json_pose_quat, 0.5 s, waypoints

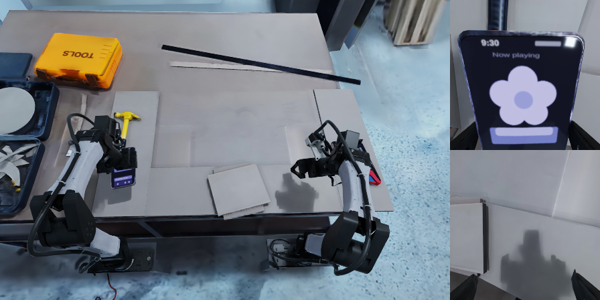R 276 -330 140, 34 36 -87, 23 -93 -29, 91. L 303 327 119, 11 1 -99, 14 -99 0, 88. Camera -88 -24 985, 46 -3 -89, -3 -100 1
{"right": {"position": [0.276, -0.330, 0.140], "rotation": [0.167, -0.963, -0.086, -0.191], "gripper": 0.091}, "left": {"position": [0.303, 0.327, 0.119], "rotation": [0.001, -0.996, -0.072, -0.054], "gripper": 0.088}}

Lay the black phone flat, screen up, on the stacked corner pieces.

{"right": {"position": [0.276, -0.331, 0.140], "rotation": [0.167, -0.963, -0.087, -0.191], "gripper": 0.092}, "left": {"position": [0.288, 0.125, 0.137], "rotation": [0.009, -0.993, -0.078, -0.082], "gripper": 0.070}}
